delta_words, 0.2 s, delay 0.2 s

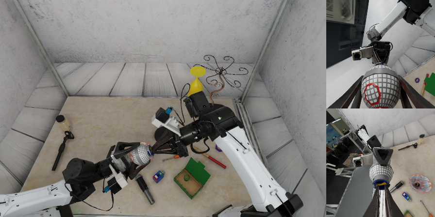R -24 518 288, -89 42 -21, -5 36 93, 12. L -72 535 281, 90 -38 20, 43 82 -39, 64. Camera 895, 0 75 66, 100 1 0

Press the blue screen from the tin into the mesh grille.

R left 7 down 1 near 3 tipaway 2 cw 1 close 1 L right 0 tipaway 0 close 11
